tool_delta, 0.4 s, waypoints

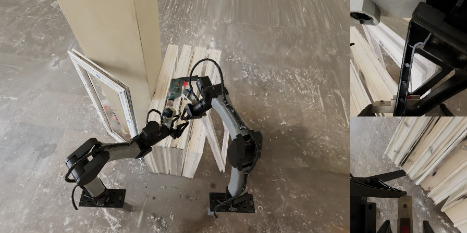R 53 788 460, -59 81 -4, 73 56 39, 32. L 38 793 450, 79 11 61, 61 -24 -75, 63. Camera 1593, 0 86 51, 100 -1 0

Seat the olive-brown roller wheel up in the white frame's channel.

R503499494499504498499 L499500499500500500490
